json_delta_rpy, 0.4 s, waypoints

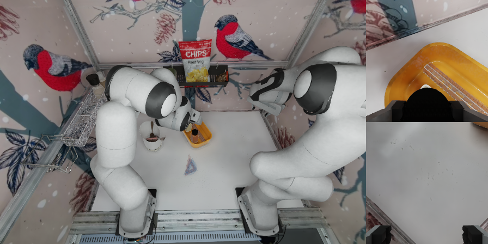R 459 -415 210, 0 1 -100, 72 70 1, 73. L 470 34 118, 34 -15 -93, -41 -91 0, 41. Camera -210 69 894, 65 0 -76, -1 -100 -1

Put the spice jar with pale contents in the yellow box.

{"right": {"grip": 0.95}, "left": {"position": {"x": 1.6, "y": -1.3, "z": -11.5}, "rotation": {"roll": -0.2, "pitch": -0.1, "yaw": 0.0}, "grip": 0.46}}
